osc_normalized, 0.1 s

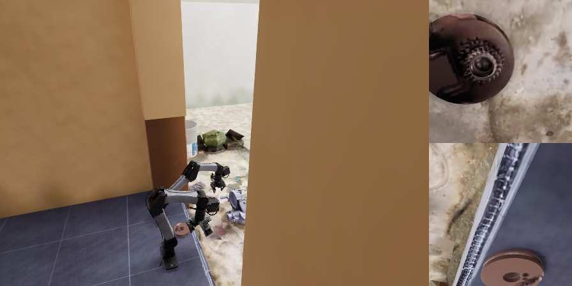R 185 -145 266, -8 21 -98, -94 -34 1, 92. L 487 362 123, 2 16 -99, 99 16 5, 66. Camera -87 -1275 1357, 29 86 -42, 95 -32 0

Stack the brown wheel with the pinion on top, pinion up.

[0.000, 0.000, 0.000, 0.000, 0.000, 0.000, -1.00, 0.003, -0.002, 0.000, -0.004, 0.001, -0.001, -0.41]
